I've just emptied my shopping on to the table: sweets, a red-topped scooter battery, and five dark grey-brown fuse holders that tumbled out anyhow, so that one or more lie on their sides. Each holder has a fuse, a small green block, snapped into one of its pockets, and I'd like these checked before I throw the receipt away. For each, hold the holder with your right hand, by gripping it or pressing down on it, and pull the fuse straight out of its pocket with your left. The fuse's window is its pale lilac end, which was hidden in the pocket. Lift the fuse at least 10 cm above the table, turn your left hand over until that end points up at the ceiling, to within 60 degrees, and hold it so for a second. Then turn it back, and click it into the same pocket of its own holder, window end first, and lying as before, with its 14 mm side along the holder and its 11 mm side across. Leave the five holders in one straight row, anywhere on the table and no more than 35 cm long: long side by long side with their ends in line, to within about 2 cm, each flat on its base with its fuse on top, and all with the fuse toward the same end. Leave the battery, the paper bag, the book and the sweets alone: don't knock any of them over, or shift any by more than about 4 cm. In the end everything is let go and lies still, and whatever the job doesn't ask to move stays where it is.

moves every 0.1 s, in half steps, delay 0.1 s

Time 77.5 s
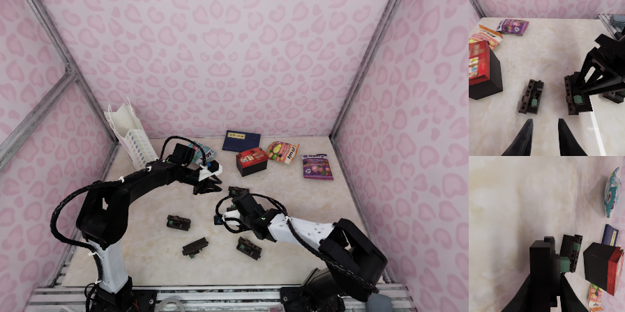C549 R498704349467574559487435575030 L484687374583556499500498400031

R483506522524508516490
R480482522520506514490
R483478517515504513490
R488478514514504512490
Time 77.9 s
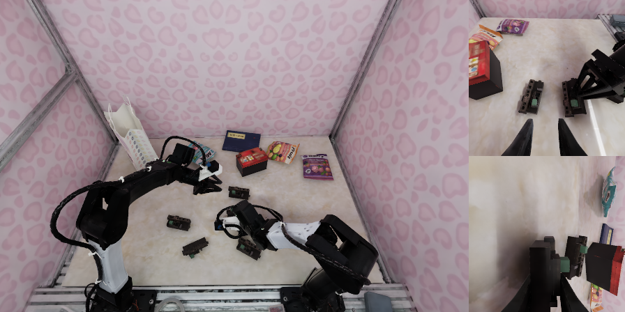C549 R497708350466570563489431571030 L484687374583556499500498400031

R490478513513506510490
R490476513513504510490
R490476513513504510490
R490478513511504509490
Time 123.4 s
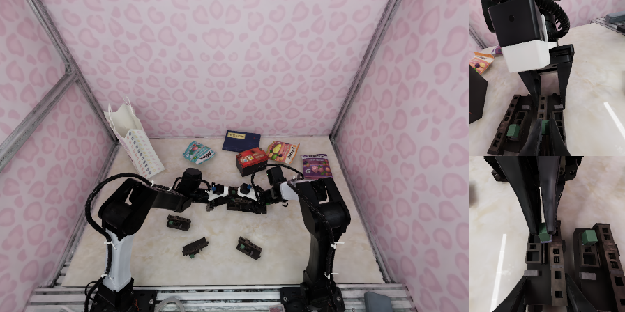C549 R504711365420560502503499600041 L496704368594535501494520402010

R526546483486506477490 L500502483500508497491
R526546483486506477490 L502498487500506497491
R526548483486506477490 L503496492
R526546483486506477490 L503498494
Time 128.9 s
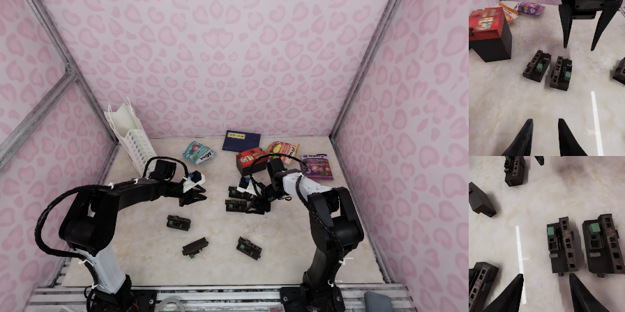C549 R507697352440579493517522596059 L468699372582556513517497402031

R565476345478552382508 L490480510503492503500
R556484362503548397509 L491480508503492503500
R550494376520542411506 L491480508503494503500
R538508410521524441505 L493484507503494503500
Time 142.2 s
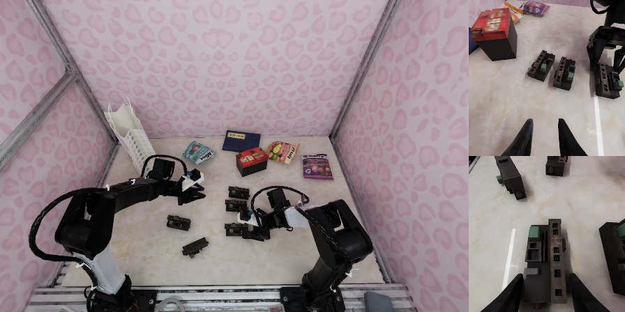C549 R505711338421562498495498600056 L467696373580557516521498402031

hold
R500502500497500500460
R500502500497500500460
R500500500500500500460
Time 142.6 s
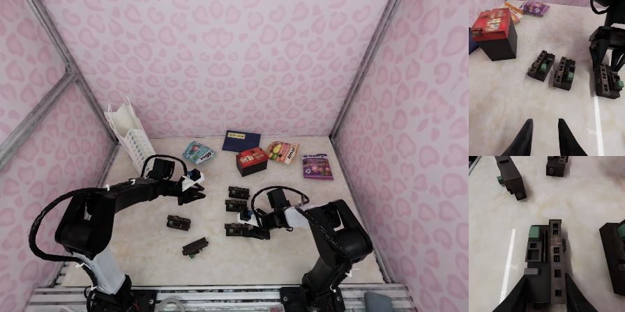C549 R505711338421561497495498600041 L467696373580557516521498402031

R500500500499500499460
R500500500499500499460
R501500501
R501500501
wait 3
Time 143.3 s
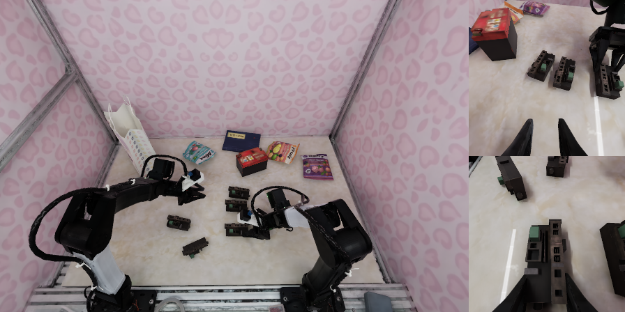C549 R505711338421561497495499600041 L467696373580557516521498402031

hold
R504476487492500497490
R509452475483500494490
R507424487490502496490
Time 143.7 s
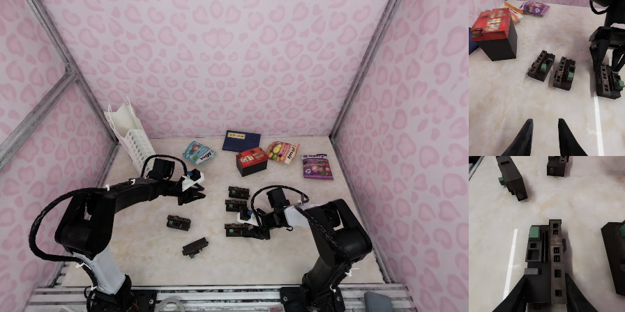C549 R505710337422562494495504600041 L467696373580557516521498402032

R503402506501504499490
R498422538510508502490 L509498483499506499500
R496450559514512503490 L519498468497514500500
R498478569511514500490 L546488438497524500500
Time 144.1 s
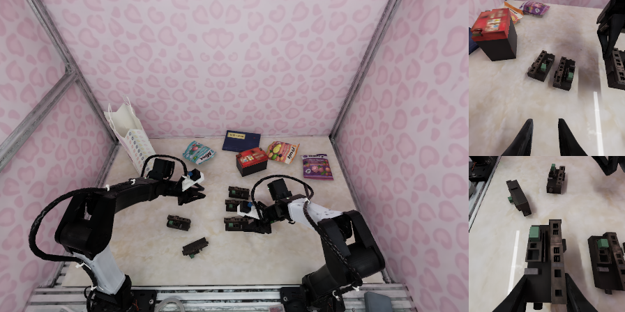C549 R504697340421562497497501600041 L467696372581557515520498402032

R497490575511516500490 L568482412497534500500
R496510571513514502490 L592474402500538500500
R496526562514512503490 L598472408503536500500
R499532540510506502490 L587486429501526501500
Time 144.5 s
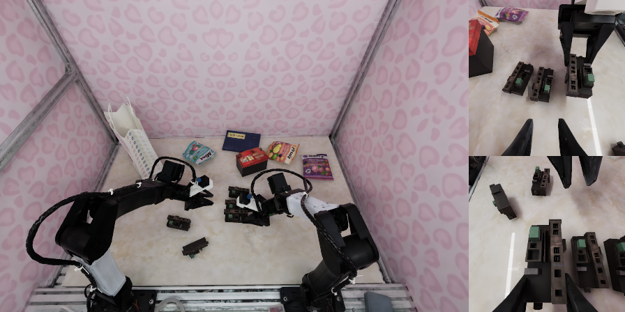C549 R504701348421562501502502600041 L483693358583556499499499400032

R503532520507504502490 L576496449501520501500
R503516511507502502490 L546502470499510501500
R503506509508502500490 L526508483499506501500
R501500513510502502490 L510514496
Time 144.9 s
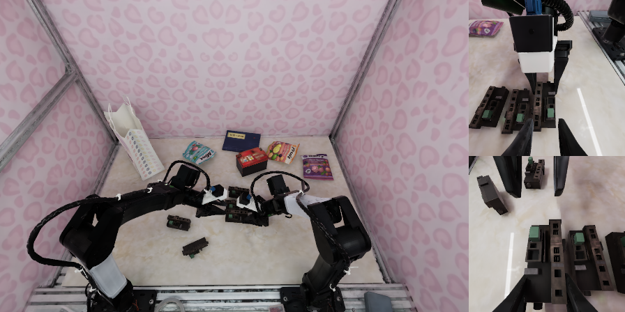C549 R504704348422562501503503600041 L490692351583555492491500400032

R501498513510502502490 L507514499
R501498510508502500490 L504514501
R501500510508502500490 L503514500
R503500509506502500490 L501514501
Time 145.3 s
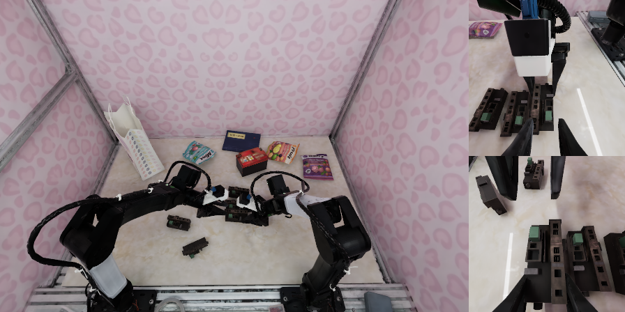C549 R504704349421562502503501600041 L490691351583555492491500400032

R501498507 L503514500
R501496507 L501514501
R500498503 L501510501
L501506501
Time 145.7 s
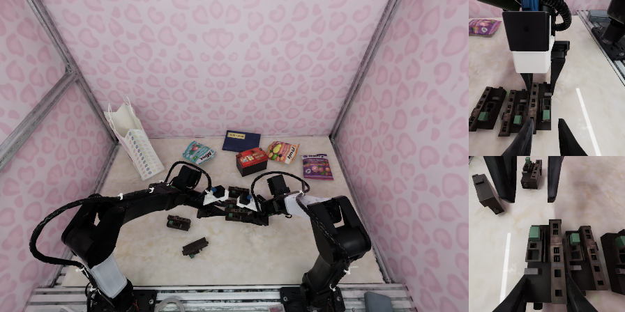C549 R504704350421562503504499600041 L490693351582556491491498400032

hold
hold
hold
hold
hold
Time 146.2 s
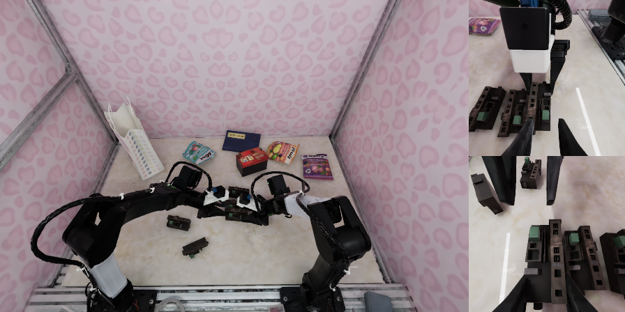C549 R504704350421562503504499600041 L491693351582556492491498400032

R500502503503500500490 L504500504503498500500
R498506507506500503490 L507500507504498499500
R498516507506500503490 L510508507504500496500
R498524507 L513520507
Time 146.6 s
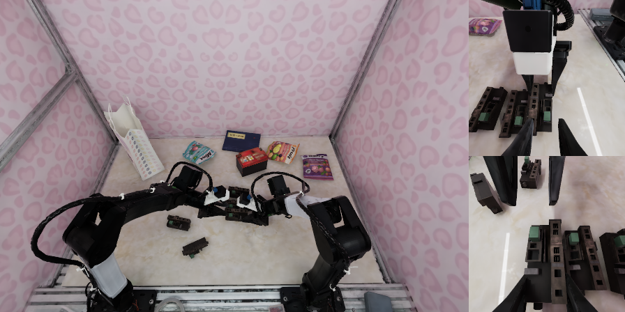C549 R504705350421561505504497600041 L492694352583556493491500400032

R499530504 L514532503503500497500
R499532501 L516540499503502497500
R499528501499500499490 L511546495
R499522501 L509554492
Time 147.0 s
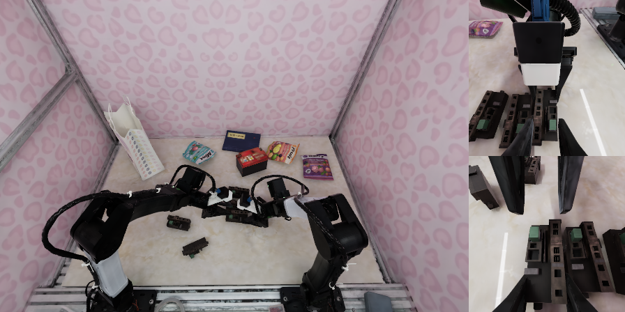C549 R504709350421561505504497600041 L495698353584555493490503400032

R503526497494500497490 L503554489497502500500
R506532492492500494490 L502548487
R516548482486502488490 L497536486496502501492
R524558473482504481490 L495530480494502503492
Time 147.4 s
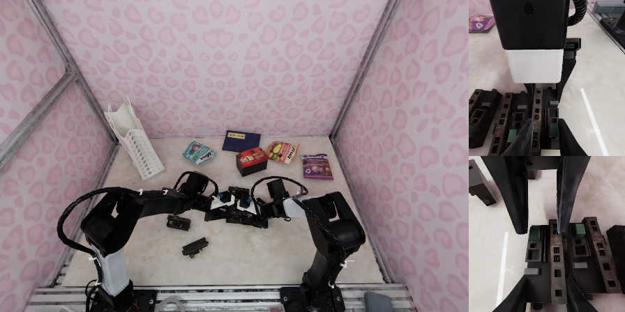C549 R505711350422562504504499600041 L496704353583555493490502401029

R522548476486504483490 L493522482494502503495
R522548476485504481490 L492518483
R522548476483504483490 L490518484
R522548476483504483490 L490518484
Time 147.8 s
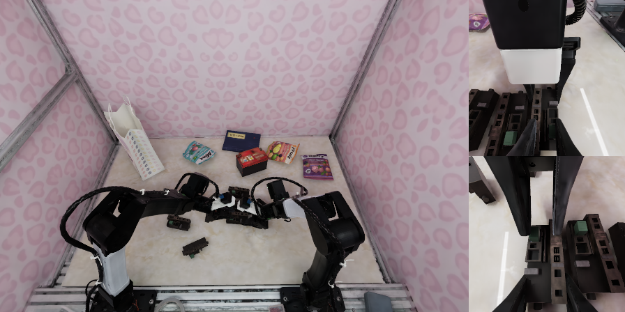C549 R505711350422562504504498600041 L496704353583555492489502401024

R522546476485504481490 L490518484
R522546476485504481490 L490518484
R519544476485504484490 L492516486
R520544478485504484490 L494508491
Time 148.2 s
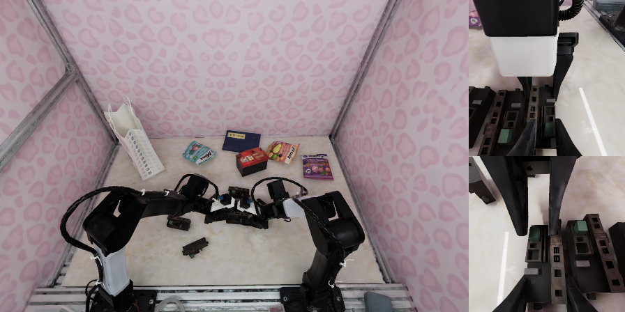C549 R505711350422562504505499600041 L495707351583556491489500401024

R519542479486504483490 L499502496
R520542478486504483490
R519542479486504483490
R520542478486504483490 L501502499501502499488
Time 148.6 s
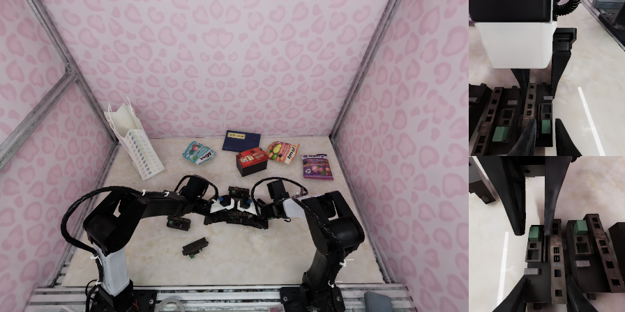C549 R505711350422562504505499600041 L495707351583556491489500401024

R519542479486504483490 L503504500500500500488
R519542479486504483490 L500516497499500501493
R522542479486504483490 L496524496496500504500
R522542479486504483490 L490536490493498510500
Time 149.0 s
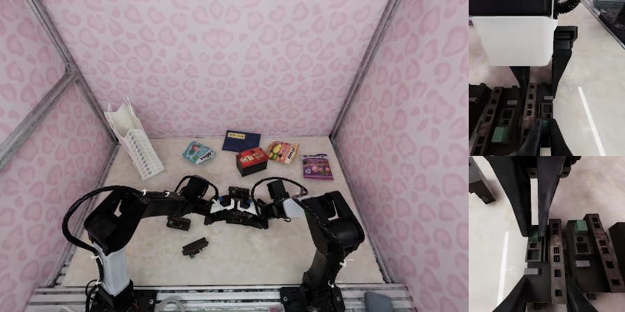C549 R505711350422562504505499600041 L495708351583556491489500401012

R520542481486504483490 L486544488491496514500
R519542479486504483490 L483544488491496514500
R519542479486504483490 L483544488491496514500
R520542478486504483490 L483544488490496515488
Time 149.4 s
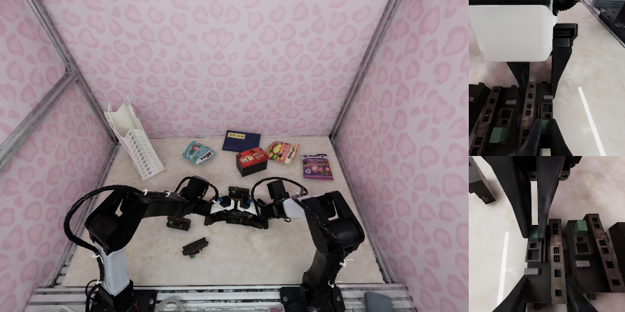C549 R505711350422562504505499600041 L495708351583555491489500401012

R522542479486504483490 L483542488490496515488
R522542479486504483490 L483544488490496515491
R520542478486504483490 L483544488490496515491
R519542479486502483490 L483542488490496515491
R519542479486504483490 L483542488490496515491
R519542479486504483490 L483542488490496515491
R520542478486504483490 L483544488490496515491
R522542479486504483490 L483542488490496515491
R522542479486504483490 L483542488490496515491
R520542478486504483490 L483542488490496515491
R519542479486502483490 L483542488490496515491
R519542479486504483490 L483544488490496515491
R519542479486504483490 L489530491493498510491
R519542479486504483490 L494514494497498506491
R522542479486504483490 L500498500500500500491
R522542479486504483490 L504482504504502496491
R520542481486504483490 L507470507504502493491
R519542479486504483490 L508458509507502490491
R519542479486504483490 L508448509507502490491
R520542478486504483490 L510440510509504489491
R522542479486504483490 L499432501504506493491
R522542479486504483490 L490424493501506496491
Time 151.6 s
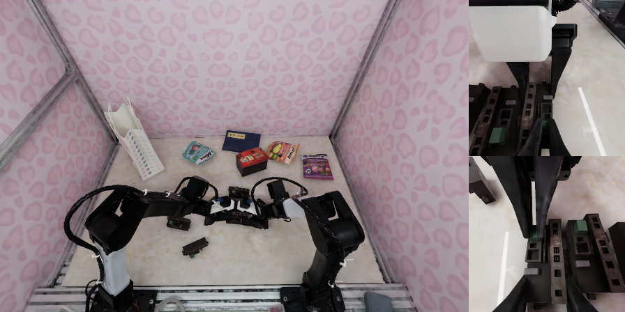C549 R505711350422562504505499600041 L495708351583555491489500401010

R519542479486504483490 L466408497507510493491
R519542479486504483490 L443402505516510490491
R519542479486504483490 L451406545546514481491
R522542479486504483490 L469414574574518473491
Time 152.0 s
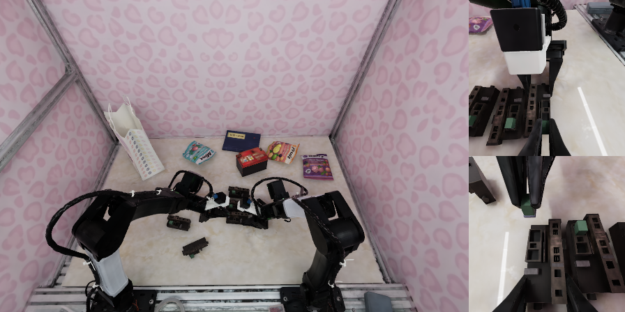C549 R505711350421562504505499600041 L488697354585553494487510401010

R522542479486504483490 L506414589605526465491
R522542479486504483490 L532408599628530460491
R519542479486504483490 L545404598641532458491
R519542479486504483490 L542400595646530458491
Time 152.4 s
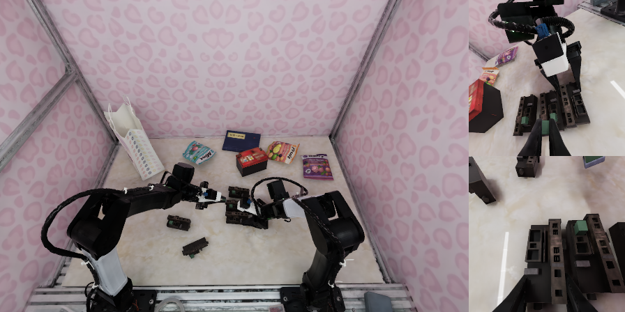C549 R505711350421562504505499600041 L491690366592538507481560423010

R519542479486504483490 L533392583651526460491
R522542479486504483490 L526382573653522460491
R520542481486504483490 L518382555655518461491
R520542481486504483490 L512384544656516463491
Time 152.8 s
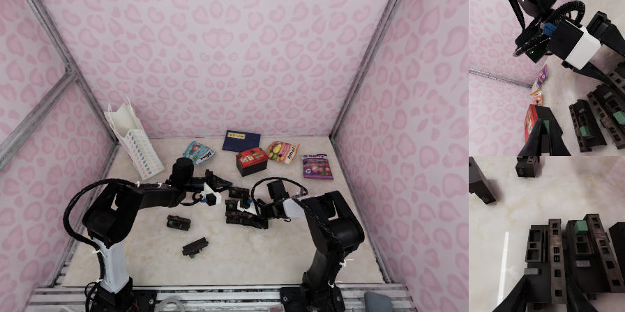C549 R505711350421562504505499600041 L495682374598517513487595472010

R519542479486504483490 L502392528655510467491
R519542479486504483490 L495398518653506468491
R519542479486504483490 L490414507636500471491
R522542479486504483490 L487428504622498474491
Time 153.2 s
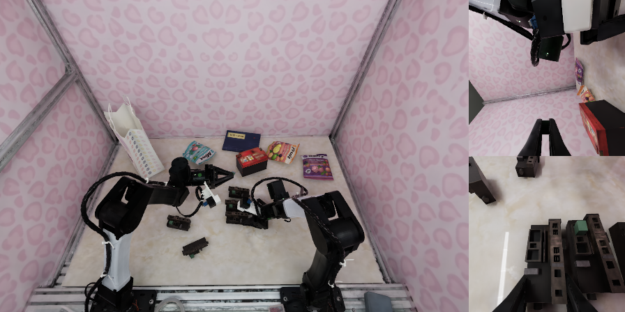C549 R505711350421562504505499600041 L496673376599494510501592538010

R522542479486504483490 L489450505584496480491
R520542481486504483490 L491464511554496487491
R519542479486504483490 L493470513530494491491
R519542479486504483490 L494474514517494495491
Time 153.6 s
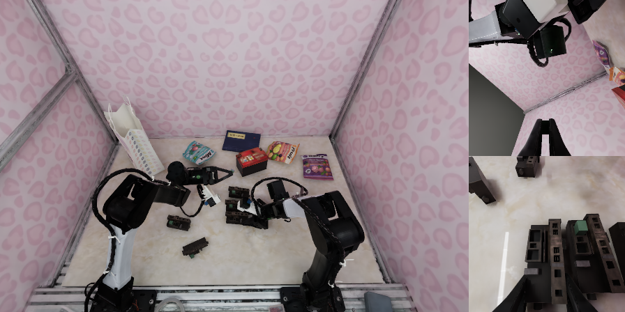C549 R505711350421562504505499600041 L495670375599485505508576565010

R519542479486504483490 L494478517510494496491
R522542479486504483490 L494482517507494496491
R520542481486504483490 L495482518506494497491
R520542481486504483490 L495482518504494496491
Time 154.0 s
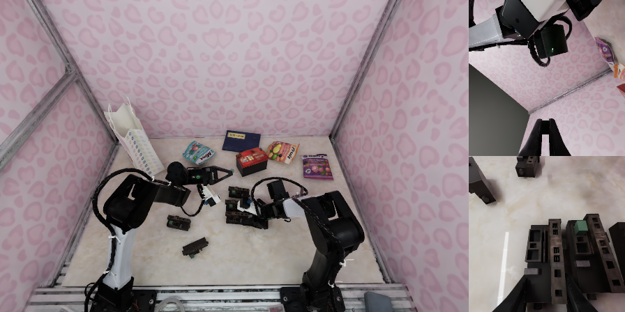C549 R505711350421562504505499600041 L495669375599484505508573568010

R519542479486504483490 L495486518503494497491
R519542479486504483490 L497490514
R520542481486504483490 L498496510
R522542479486504483490 L500498506
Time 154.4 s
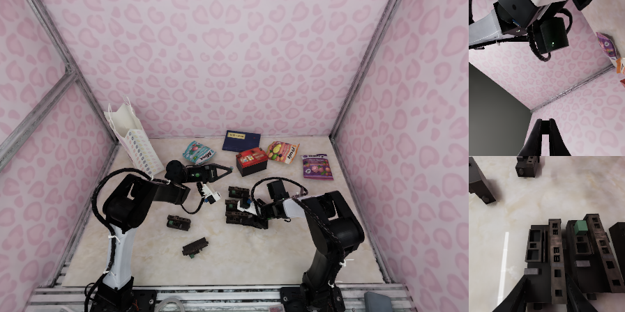C549 R505711350421562504505499600041 L494668377598483506508572569010

R522542479486504483490 L500498506
R519542479486504483490
R519542479486502483490
R519542479486504483490
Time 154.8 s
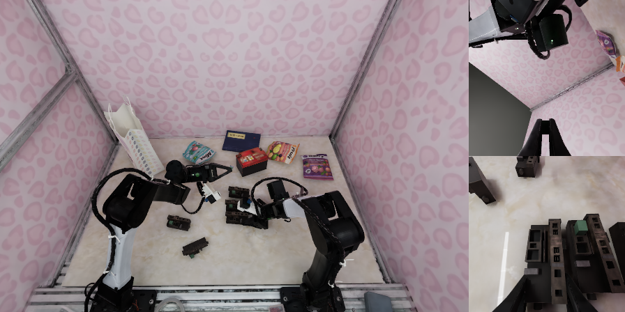C549 R505711350421562504505499600041 L494667377598483507508572569010

R520542481486504483490
R519542479486504483490
R520542481486504483490
R520542481486504483490
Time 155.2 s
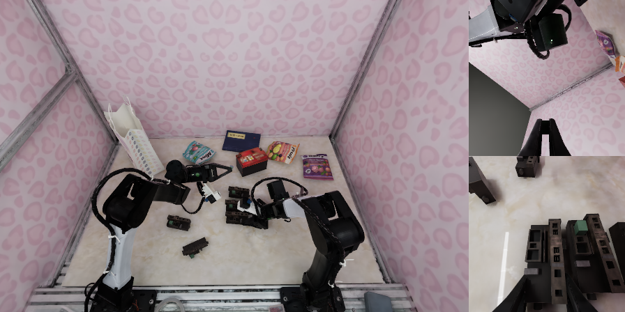C549 R505711350421562504505499600041 L494668377598483507507573568010

R520542481486504483490
R519542479486504483490 L500510500479502504491
R519542479486504483490 L501520501456504506491
R520542481486504483490 L500536494418504513491
R522542479486504483490 L495546486385504517491
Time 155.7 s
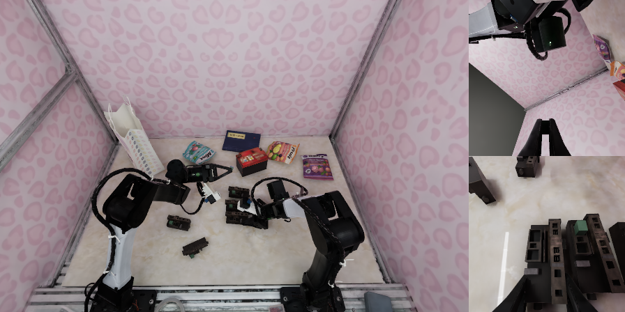C549 R505711350421562504505499600041 L495670378599487509506582557010

R520542481486504483490 L489552469365502519491
R519542479486504483490 L487548457358502520491
R519542479486502483490 L481550446355498520491
R520542478486504483490 L478558437353496520491
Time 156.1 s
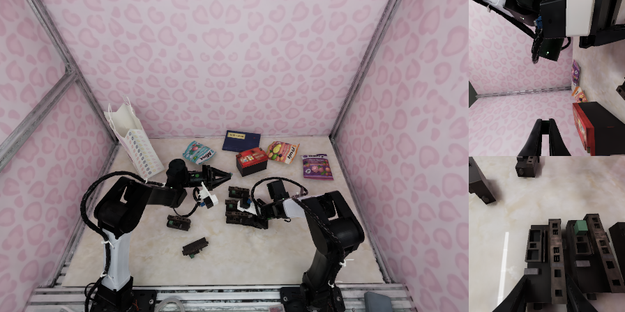C549 R505711350421562504505499600041 L493677375599504513496600496010

R520542481486504483490 L473568423353494520491
R519542479486504483490 L473570415353492520491
R520542478486504483490 L469566410357486519491
R520542481486504483490 L466558408363482519491
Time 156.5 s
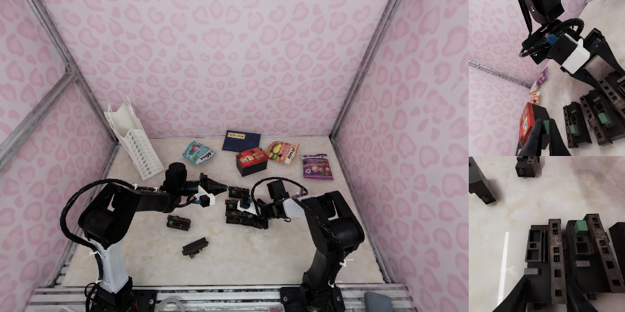C549 R505711350421562504505499600041 L487688366596525510490568427010

R522542479486504483490 L490552412382482517491
R520542478486504483490 L518550418401484513491
R519542479486504483490 L548556431433492506491
R519542479486502483490 L560558442459498504491
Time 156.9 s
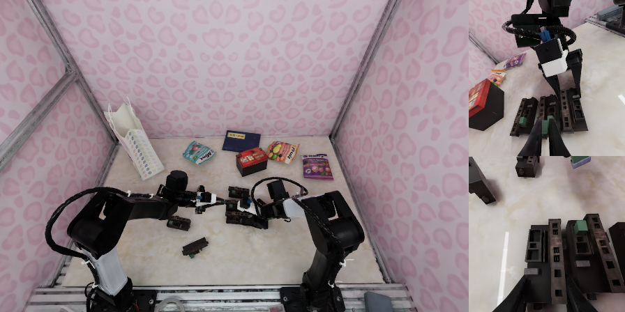C549 R505711350421562504505499600041 L491695356594535504493529405010

R520542481486504483490 L546556461479500501491
R522542479486504483490 L527552474489502500491
R519542479486504483490 L510532482494502497491
R519542479486502483490 L506518483499504496491
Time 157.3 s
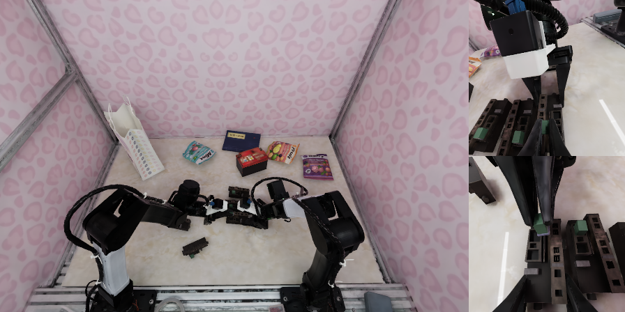C549 R505711350421562504505499600041 L495703353592538502493521403010

R519542479486502483490 L502510482499506496491
R520542481486504483490 L502506482499506496491
R519542479486504483490 L500506480499506496491
R519542479486504483490 L500506480499506496491
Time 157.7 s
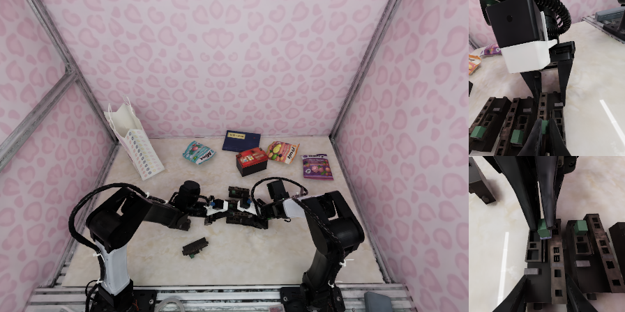C549 R505711350421562504505499600041 L495703353593538502494522403010

R519542479486504483490 L500506480499506496491
R522542479486504483490 L500506480499506496491
R522542479486504483490 L502504482497506497491
R520542481486504483490 L503498486500506497491
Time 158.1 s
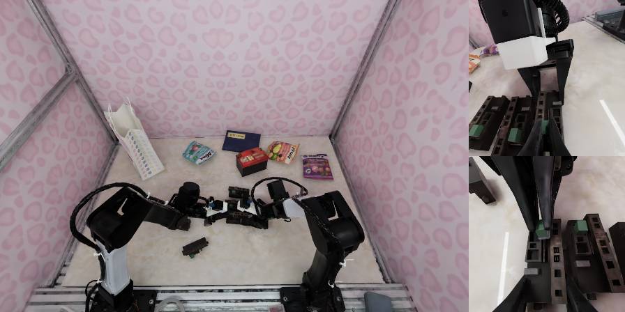C549 R505711350421562504505499600041 L495705352593537502494521402010

R519542479486502483490 L503496489500506497491
R519542479486502483490 L503496492
R519542479486504483490 L502498493
R520542478486504483490 L501500496
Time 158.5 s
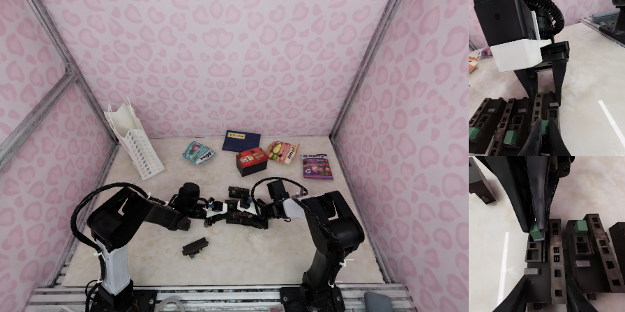C549 R505711350421562504505499600041 L495704351593536500492521403010

R522542479486504483490
R522542479486504483490
R519542479486504483490
R519542479486502483490
R519542479486502483490 L500506500
R522542479486504483490 L500512500
R519542479486504483490 L494518497
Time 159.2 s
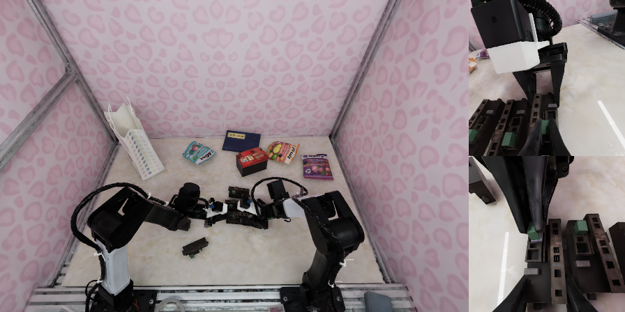C549 R505711350421562504505499600041 L496704351593536500491521403010

R519542479486504483490 L492520494497500503491
R519542479486502483490 L485520490496500504491
R520542481486504483490 L479524490493498507491
R520542481486504483490 L475530483487498513491
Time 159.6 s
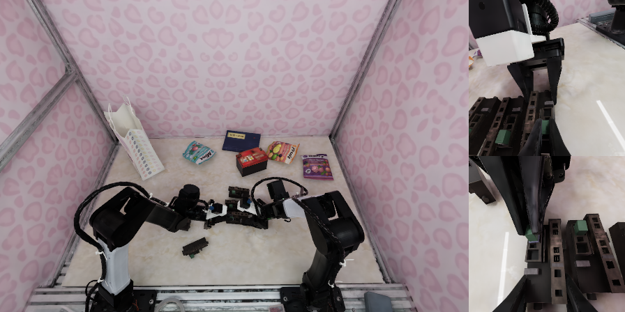C549 R505711350421562504505499600041 L495706350593536499491521403010

R519542479486504483490 L472536474479498518491
R519542479486504483490 L469542468471498525491
R520542481486504483490 L467546466466498531491
R523542481486504483490 L468548467461498538491
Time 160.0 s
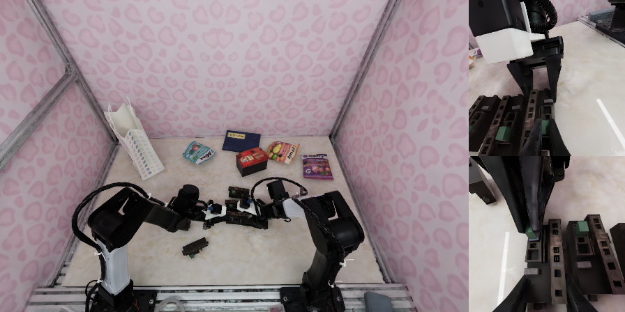C549 R504711349421562504504499600041 L494706349592538499490520402010

R523542483486506483490 L469550468457496542491
R523542483486506483490 L469552468455496543491
R524542482486506483490 L466554471457494545491
R524542482486506483490 L468556475461494543491
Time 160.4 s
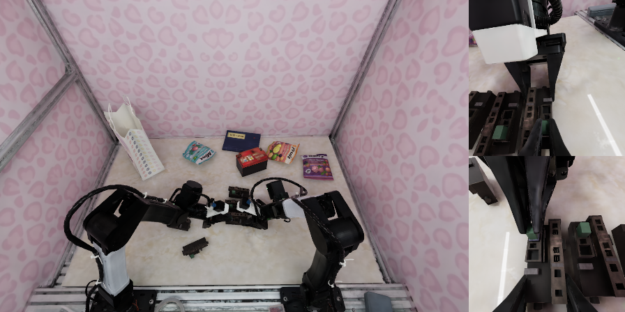C549 R504711349421562503503499600041 L494706350588546494488510401010

R524542482486506483490 L469558480467492543491
R524542482486506483490 L473558484473490538491
R523542483486506483490 L476560490478490535491
R523542483486506483490 L473570487478490535491
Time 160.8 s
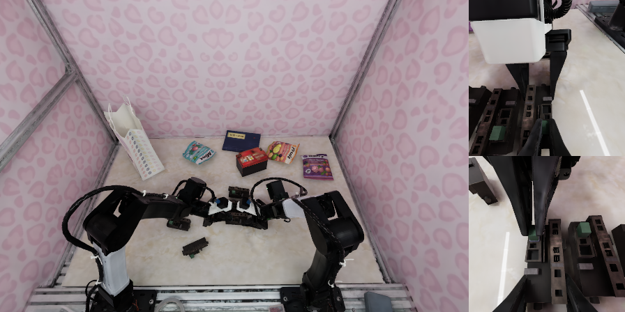C549 R504711349421562503503499600041 L495708350584553492489503401010

R524542482486506483490 L471574484475490535491
R524542482486506483490 L471574484478490532491
R524542482486506483490 L471572484480490531491
R523542483486506483490 L471572484481490529491
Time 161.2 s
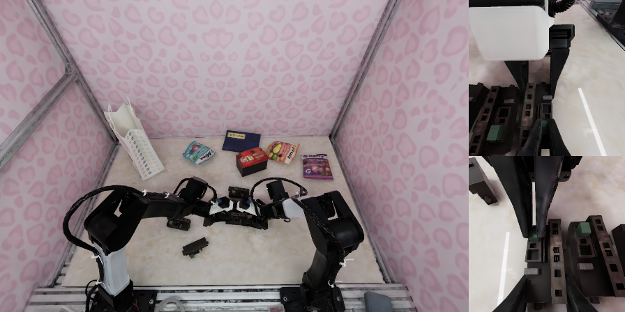C549 R504711349421562503503499600041 L495708350584554491489501401010

R523542483486506483490 L471572484481490529491
R523542483486506483490 L471572484481490529491
R524542482486506483490 L471572484481490529491
R524542482486506483490 L471572484481492529491
R524542482486506483490 L471572484481492529491
R524542479486506483490 L482544490487494518491
R526542478486506483490 L493516496496498507491
R519530485490504487507 L496508499497498503491
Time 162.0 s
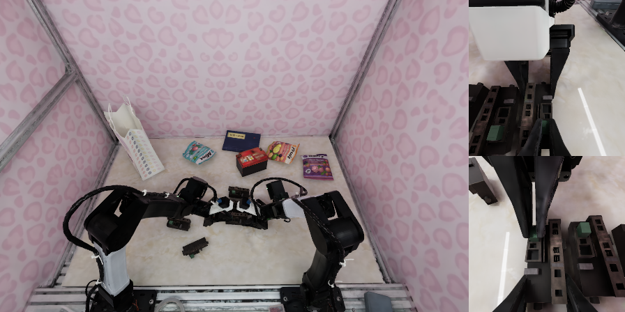C549 R504711349421561503503499600041 L495708350584554491489500401010

R511518492494502491500 L500500500500500500491
R506506497497502497514 L499498499499500501523
R500494500501500501511 L499498499499500501523
R497484500501498504506 L485488490497502503518
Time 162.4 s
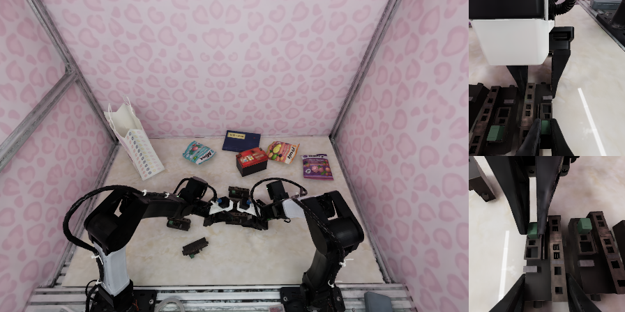C549 R505712349422563503504500600052 L495708350584554491488500401031

R497476503 L471478478493504504500
R497458503 L446456488491496506500
R497440503 L428434500494488506500
R500422497496500501500 L402428540501468501500
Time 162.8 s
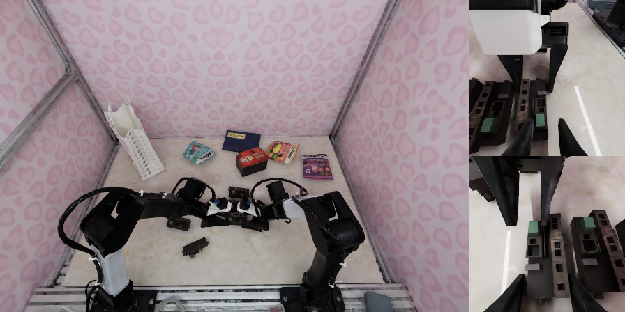C549 R505711347423564502504502600052 L490705349582556490490497401032

R500408494493500501500 L384442562504454501500
R490396496499498501500 L366468572500442503500
R482392495501496501500 L359482578497436506500
R444414479506486497500 L370484576499440504500
